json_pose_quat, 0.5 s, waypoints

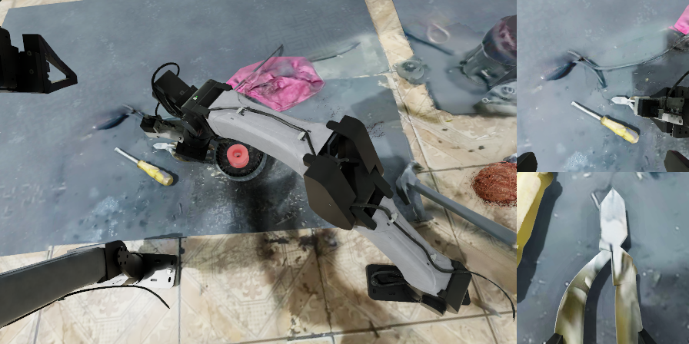R 290 215 26, 2 46 -89, 99 -10 -2, 47. L 275 351 305, 47 -1 -88, 1 -100 2, 92. Camera 41 2 569, 34 6 -94, 5 -100 -4
{"right": {"position": [0.290, 0.215, 0.026], "rotation": [0.167, -0.722, -0.650, -0.167], "gripper": 0.047}, "left": {"position": [0.275, 0.351, 0.305], "rotation": [0.007, 0.970, 0.006, 0.245], "gripper": 0.092}}

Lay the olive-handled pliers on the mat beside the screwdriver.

{"right": {"position": [0.292, 0.248, 0.016], "rotation": [0.206, -0.696, -0.652, -0.218], "gripper": 0.036}, "left": {"position": [0.275, 0.351, 0.306]}}
